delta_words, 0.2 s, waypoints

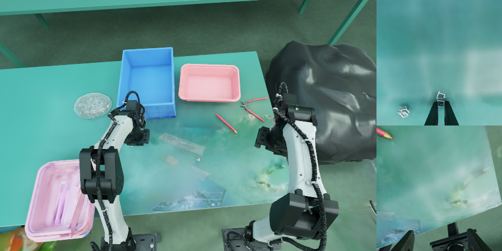R 268 725 261, -1 100 0, 93 1 -37, 59. L -234 886 347, 0 100 -1, 100 0 -2, 8. Camera 899, -2 90 44, 100 2 0

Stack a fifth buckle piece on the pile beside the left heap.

R right 0 open 1 L right 2 up 28 away 6 tipaway 4 close 5
